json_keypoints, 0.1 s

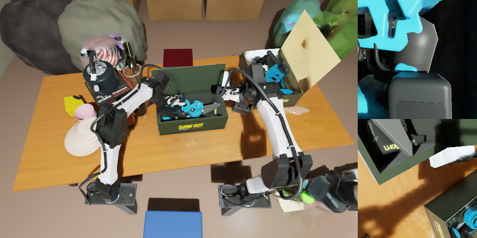R 347 -250 261, 51 10 -86, 84 -25 48, 74. L 394 52 92, 4 -37 -93, -99 -14 1, 39. Camera -190 -26 978, 52 3 -85, 2 -100 -2
{"right": {"points": [286.1, -261.6, 363.9, 307.6, -238.7, 239.0, 386.9, -261.7, 283.7]}, "left": {"points": [389.1, 96.2, 203.2, 365.0, 47.7, 92.2, 423.0, 55.7, 91.5]}}

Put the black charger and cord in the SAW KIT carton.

{"right": {"points": [286.1, -261.6, 363.9, 307.5, -238.6, 238.9, 386.9, -261.7, 283.6]}, "left": {"points": [391.0, 93.8, 203.3, 385.1, 43.9, 93.9, 405.0, 46.4, 93.5]}}
